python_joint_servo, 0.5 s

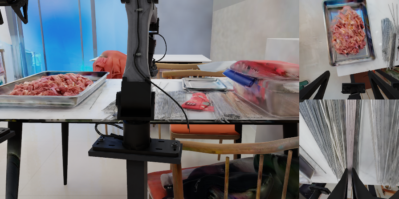R joints 6 110 82 -59 -10 18, 357 -155 54, 1 19 -98, -21 -96 -19, 10. L joints 12 77 100 -85 7 11, 278 268 305, 47 -2 -88, -2 -100 1, 92. Camera -524 -353 262, 95 17 -26, 18 -98 0
right.servo_j([0.111, 1.922, 1.429, -1.037, -0.176, 0.323])
right.gripper.move(0.010)
left.servo_j([0.203, 1.345, 1.743, -1.476, 0.129, 0.196])
left.gripper.move(0.092)

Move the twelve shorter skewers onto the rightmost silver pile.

right.servo_j([0.103, 1.907, 1.469, -1.075, -0.182, 0.286])
right.gripper.move(0.000)
